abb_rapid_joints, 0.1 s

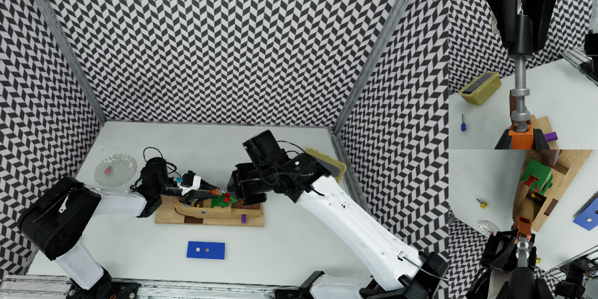R joints 39 74 79 -59 -13 113, 230 -66 254, 29 52 -80, -87 -22 -45, 20. L joints -30 97 38 53 63 23, 256 -16 185, -6 -100 -4, -95 7 -29, 18. Camera -110 -51 817, 65 2 -76, 4 -100 1
T_ROB_R: MoveAbsJ [39.1,74.3,78.6,-58.5,-13.1,112.8], vmax, fine, tool0;
T_ROB_R: g_MoveTo 19.6;
T_ROB_L: MoveAbsJ [-30.0,97.2,38.4,53.3,63.4,22.8], vmax, fine, tool0;
T_ROB_L: g_MoveTo 17.7;

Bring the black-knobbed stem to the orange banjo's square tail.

T_ROB_R: MoveAbsJ [39.1,74.4,78.6,-58.5,-13.0,112.8], vmax, fine, tool0;
T_ROB_R: g_MoveTo 7.9;
T_ROB_L: MoveAbsJ [-30.1,97.0,38.4,53.5,63.5,22.9], vmax, fine, tool0;
T_ROB_L: g_MoveTo 0.0;
